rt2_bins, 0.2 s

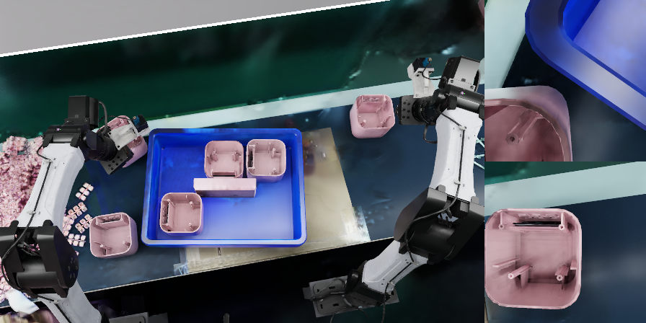R 398 -499 161, 42 2 -91, -12 -99 -8, 25. L 430 196 89, 16 -32 -93, -90 -43 -1, 5. Camera 45 -34 1051, 31 -5 -95, -17 -99 0

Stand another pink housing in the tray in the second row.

0 128 128 128 128 128 128 185 133 128 161 131 126 140 255
